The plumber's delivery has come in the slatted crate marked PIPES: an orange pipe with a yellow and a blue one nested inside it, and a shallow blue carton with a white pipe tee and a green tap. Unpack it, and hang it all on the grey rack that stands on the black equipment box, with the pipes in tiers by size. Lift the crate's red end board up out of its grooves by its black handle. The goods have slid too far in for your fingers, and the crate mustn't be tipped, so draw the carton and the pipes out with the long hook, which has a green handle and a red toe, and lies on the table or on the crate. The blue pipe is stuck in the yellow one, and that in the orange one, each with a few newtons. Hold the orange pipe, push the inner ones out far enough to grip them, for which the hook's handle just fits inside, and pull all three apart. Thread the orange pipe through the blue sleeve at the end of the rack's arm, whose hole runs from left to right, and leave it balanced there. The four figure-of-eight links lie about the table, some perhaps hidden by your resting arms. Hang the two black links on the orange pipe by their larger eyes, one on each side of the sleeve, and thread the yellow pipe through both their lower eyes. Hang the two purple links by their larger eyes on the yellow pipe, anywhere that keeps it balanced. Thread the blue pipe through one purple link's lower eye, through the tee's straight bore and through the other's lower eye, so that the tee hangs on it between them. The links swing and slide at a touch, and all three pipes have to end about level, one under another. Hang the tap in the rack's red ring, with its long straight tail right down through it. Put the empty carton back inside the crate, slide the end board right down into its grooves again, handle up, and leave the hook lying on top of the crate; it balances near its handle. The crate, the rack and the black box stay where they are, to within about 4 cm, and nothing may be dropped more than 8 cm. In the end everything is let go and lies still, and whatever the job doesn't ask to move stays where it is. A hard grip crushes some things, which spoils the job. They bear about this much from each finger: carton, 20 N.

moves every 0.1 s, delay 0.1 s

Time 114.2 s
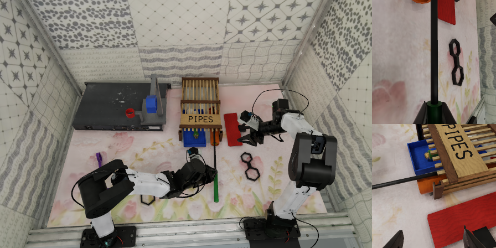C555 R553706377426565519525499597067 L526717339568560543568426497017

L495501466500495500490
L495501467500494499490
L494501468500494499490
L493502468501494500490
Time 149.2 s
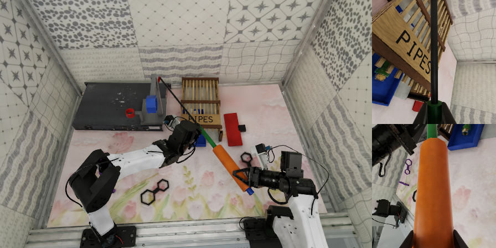C555 R541692329417542537554575537041 L508693383540548578546416529017

L507496485
L506494485
L504492489501497498490
L507492486
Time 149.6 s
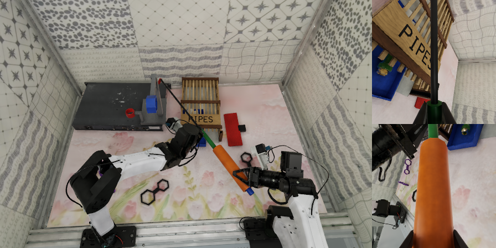C555 R541693329417542537555575536041 L509694380538549579547417529017

L509492484
L511492483500502497490
L511492483499503497490
R500498501 L512492482499503497490
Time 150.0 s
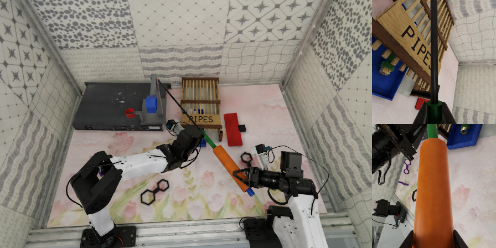C555 R541693329417542536555576536041 L509694379536548580547417529017

R500498501 L512492481499503497490
R500498501 L512492481499503497490
R500498501 L510492484499503498490
R500498501 L508492486499503498490
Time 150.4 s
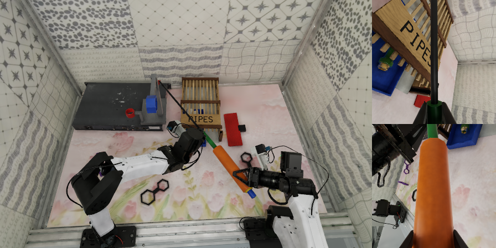C555 R541693329417542536555576536041 L511694377536548580546416529017

R500498501 L507493487499503498490
R500498501 L507493487499504498490
R499498501 L507493487499504498490
R499498500 L506493488499503498490
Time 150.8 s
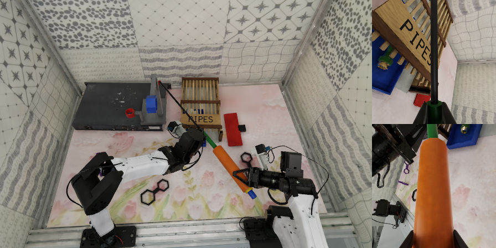C555 R541693329417542536555576536041 L512694376537548580546416529017

R499498500 L503494493
L496496501
L493498506
L493498506
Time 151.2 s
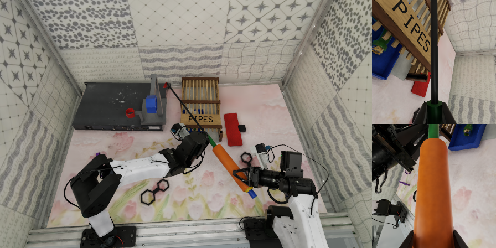C555 R541692329416541536553575538041 L515693372542548577546416527017

L494498506
R501502499 L495499505
R501502500 L497499503
R501502500 L498499502
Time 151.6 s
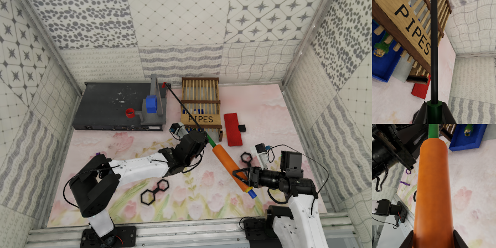C555 R541692329416541536553575539041 L514692373541548578546416528017

R501502499 L499499502
R501502500 L499499502
R501502500
R501502500
R501502500
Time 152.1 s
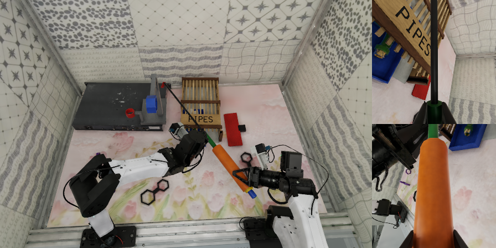C555 R541692329416541536553575538041 L514693373540548578546416528017

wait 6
L499499505500501500490
L497499509
L496499511
L497498510
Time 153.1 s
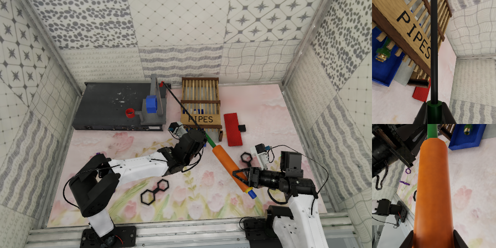C555 R540692329416541536553576538041 L511693375538548579546416529017

L500497508
L502496505500503499490
L503495505500503499490
R499498500 L504493505500503498490
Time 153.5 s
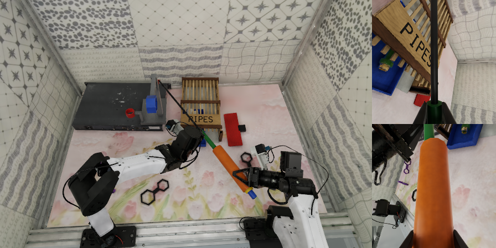C555 R541693329417543536555575536041 L509693377537548579547416529017

R499498500 L503493505500503498490
R499498500 L504494504500503498490
L506494501500503498490
L507494499500503498490
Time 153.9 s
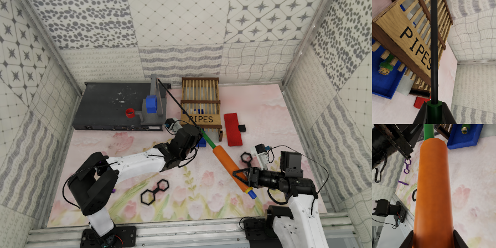C555 R541693329417542536555575537041 L508692379537548579547417529017

L507494499500503498490
L507494499500503498490
L507494499500503498490
L506495499500502498490
L505496499
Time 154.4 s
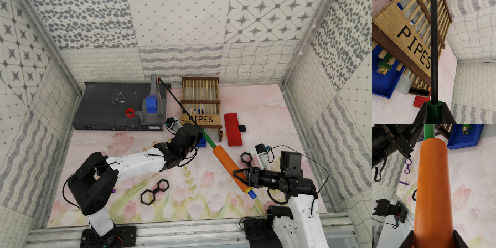C555 R541693329417542536554575537041 L509692379539548578547416528017

L503498499
L502499500
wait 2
L501500501
L501501503
L501501503
L501501502
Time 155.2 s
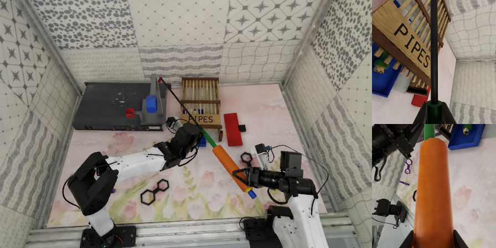C555 R541692329416541536554576538041 L510691379540548578547416528017

L501501502
L501501502
L501502502
L501502502
L501502502
L501501502
L501501502
L500501502
L500501501
L499501501
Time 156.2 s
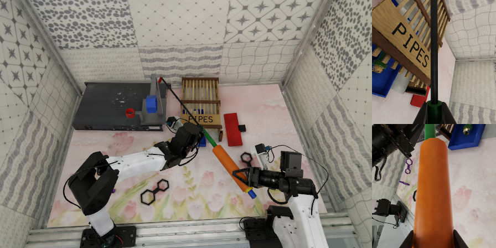C555 R541692329416541536554576538041 L510691379540548578546416528017

L499501501
L499501501
L499501501
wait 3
L498502501
L498503502
L498503501
L499502500
